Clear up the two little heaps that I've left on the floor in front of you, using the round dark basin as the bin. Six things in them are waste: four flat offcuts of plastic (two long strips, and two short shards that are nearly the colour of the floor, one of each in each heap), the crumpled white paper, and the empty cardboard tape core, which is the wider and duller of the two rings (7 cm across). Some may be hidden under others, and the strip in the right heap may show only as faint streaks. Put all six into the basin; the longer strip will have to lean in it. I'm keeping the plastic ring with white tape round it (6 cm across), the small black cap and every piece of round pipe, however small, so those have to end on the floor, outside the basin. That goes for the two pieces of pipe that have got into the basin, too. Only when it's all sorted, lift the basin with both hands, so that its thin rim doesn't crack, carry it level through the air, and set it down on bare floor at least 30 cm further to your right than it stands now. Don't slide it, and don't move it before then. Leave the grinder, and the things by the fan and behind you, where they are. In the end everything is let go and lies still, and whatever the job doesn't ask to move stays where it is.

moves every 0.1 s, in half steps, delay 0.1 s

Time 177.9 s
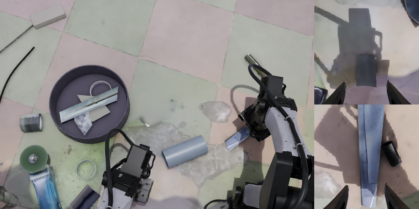C571 R572759321502600508559506419054 L482757275503599510595500470059

R507518500496500499500 L496534492488500503500
R503518500493498500500 L498530496490500503500
R501522498493498500500 L499532494489500505500
R503520500494498501500 L498532493489500505500
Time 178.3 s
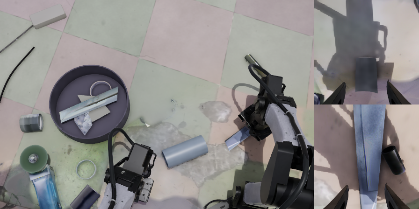C571 R573763321501600505558504419054 L482760275502600507595500470059

R503518502496498499500 L498530493489500505500
R503518500494498501500 L498530493489500505500
R503518500 L499528494490500503500
R502510501 L499522494492500501500
